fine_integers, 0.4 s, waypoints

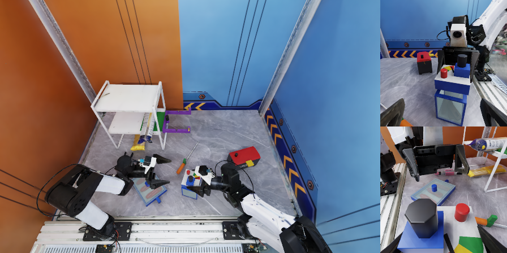R 183 -69 144, 27 93 -25, 96 -28 0, 76. L 211 39 168, -1 -100 0, -100 1 -1, 97. Camera -125 -63 879, 64 0 -76, -1 -100 -1
18298,-6889,14395,-16266,-12206,-12492,7592,21130,3919,16751,11968,-12236,12108,9700

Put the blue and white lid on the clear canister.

18563,-6906,13221,-16474,-12065,-12721,3451,21130,3919,16751,11968,-12236,12108,9720
